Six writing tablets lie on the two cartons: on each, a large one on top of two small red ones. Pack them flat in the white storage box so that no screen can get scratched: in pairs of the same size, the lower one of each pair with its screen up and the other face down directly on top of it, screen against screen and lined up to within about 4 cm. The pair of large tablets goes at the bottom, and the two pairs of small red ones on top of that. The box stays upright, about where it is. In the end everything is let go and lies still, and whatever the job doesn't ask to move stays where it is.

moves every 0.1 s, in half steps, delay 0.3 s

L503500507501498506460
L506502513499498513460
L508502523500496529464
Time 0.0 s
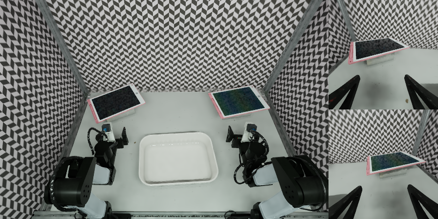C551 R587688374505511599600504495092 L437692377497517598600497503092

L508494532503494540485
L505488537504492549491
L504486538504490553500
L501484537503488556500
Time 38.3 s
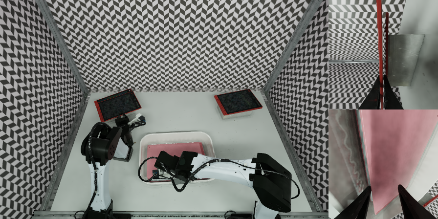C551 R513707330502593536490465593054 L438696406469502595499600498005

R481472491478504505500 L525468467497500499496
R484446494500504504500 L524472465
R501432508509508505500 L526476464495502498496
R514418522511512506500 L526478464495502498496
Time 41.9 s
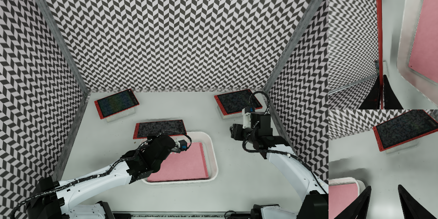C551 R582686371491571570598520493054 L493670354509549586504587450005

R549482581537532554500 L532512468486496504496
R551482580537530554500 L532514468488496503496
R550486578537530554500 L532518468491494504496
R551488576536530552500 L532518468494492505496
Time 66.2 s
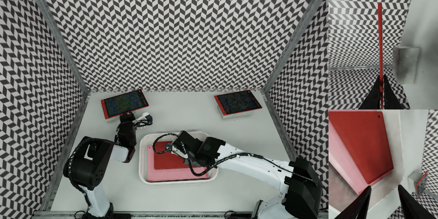C551 R526688345497584554524448582054 L452682398482509598501600491005

R540448565535540550500 L535478445485506491496
R539452564534538553500 L535480445485504491496
R537452564534536553500 L535482445485504491496
R536452565533534555500 L535484445486504493496
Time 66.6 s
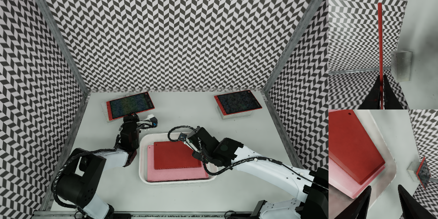C551 R537685351496578562549447569054 L459678391488516598504599484005

R534452566534532557500 L536482447486504493496
R536452565535532559500 L534476448488504492496
R535452563535530559500 L535470450490502491496
R533450564536528561500 L535464451490502491496
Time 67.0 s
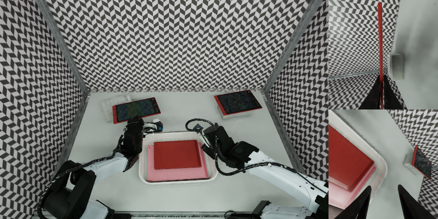C551 R548684357495571570571454553054 L467677383494525597504597475005

R534448566538526560500 L536460453491502491496
R536448565538524560500 L534462452491502491496
R536446567538522560500 L532464453491500491496
R538446566538520562500 L531466451490500491496
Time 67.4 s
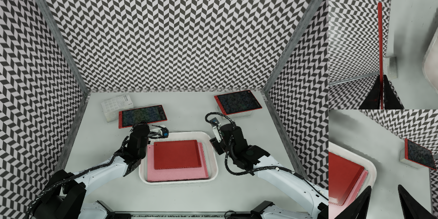C551 R559684362493564576588468535054 L474677375500534594503594466005

R538446566540518561500 L532464453490500491496
R537448564540518561500 L531464451491500491496
R536452565539516559500 L531466451491500491496
R538456566538514560500 L530470449490500493496
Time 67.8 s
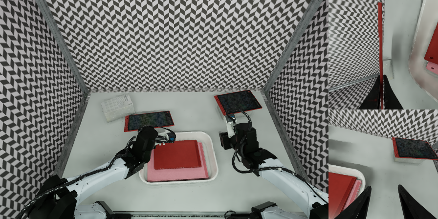C551 R571685369491555583598493516054 L483676367506543590503590457005

R542456565538514560500 L529468452490500493496
R543456562539512559500 L529468452490498493496
R540454561540512556500 L527472453490498493496
R542456560540510556500 L527478453491498495496
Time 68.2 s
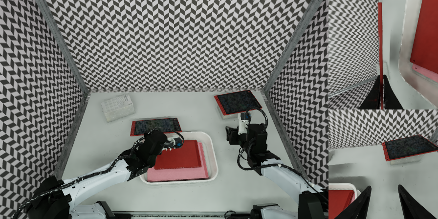C551 R579687374488547588599516505054 L490675360511549586501587451005

R542456560542510556500 L528484455490498498496
R546458558542508556500 L529490457491496500496
R545460557542508556500 L529490457491496500496
R544460555541506554500 L529490457493492499496
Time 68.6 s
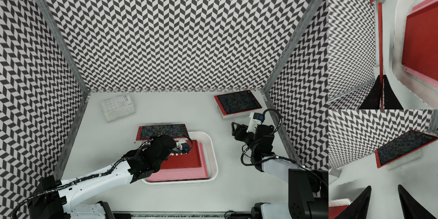C551 R588691381486538592590543496054 L497673352516555582501583445005

R544460555543506553500 L527488457496492500496
R543456557540506550500 L524490461499490498496
R538454555537504543500 L518490466504490498496
R530450548533504536500 L511488475505488498496
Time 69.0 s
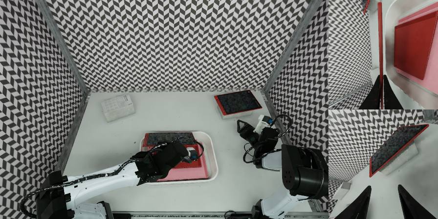C551 R596697386484529595574567492054 L504675344518561577498579438005

R522458540530502524500 L506484484508488499496
R517468534526502515500 L503480492507488497496
R515474528523502507500 L499478494509490496496
R516472526521502504500 L500478496510490498496
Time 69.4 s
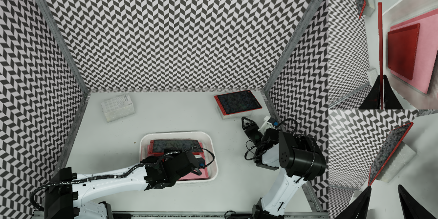C551 R602700392483519597555583493054 L510678338518563575498577436005

R515472524521502502500 L500478496510492498496
R515472524520502500500 L501480497508492499496
R514478522519502498500 L499478498508492499496
R514480522519502498500 L499478498510494498496
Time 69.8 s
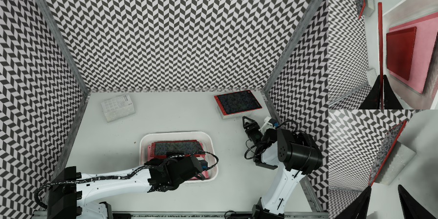C551 R604702394482516597548587494054 L511678336517563576499577436005

R512476521518502496500 L497476499510494498496
R510470517520502496500 L495476502511494500496
R507466516519500494500 L492476506511494500496
R506466515519500494500 L492476506509494500496
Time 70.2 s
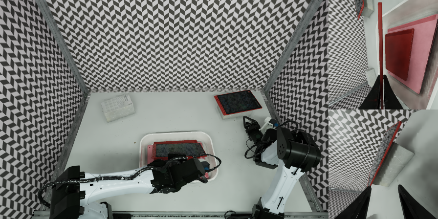C551 R605704395482516597545589494054 L513679334516564575500576435005

R506468515519502494500 L492476506509494500496
R506470515519502494500 L492476506509494500496
R506472513516502493500 L494478505508494499496
R504474509513502494500 L495484502506496499496
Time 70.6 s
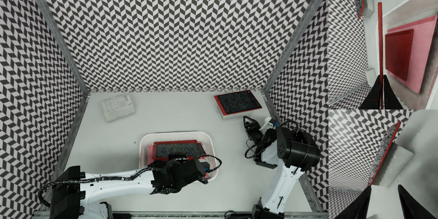C551 R605703396482515597545589495054 L513679334516563576500577436005

R504478505509502496500 L496490502
R501486502507502497500 L496494502
R500492500 L500496500
hold
